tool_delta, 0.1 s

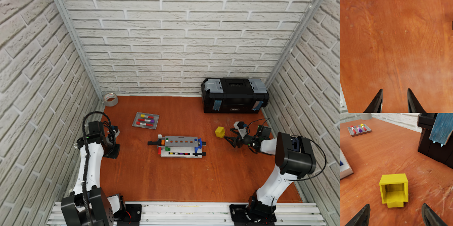R 356 840 515, -70 38 60, 66 3 75, 69. L -272 767 363, 5 95 31, 99 0 -16, 33. Camera 895, 1 78 62, 100 -1 0

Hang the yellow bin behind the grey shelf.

R505497497505507496501 L507495495500506503501
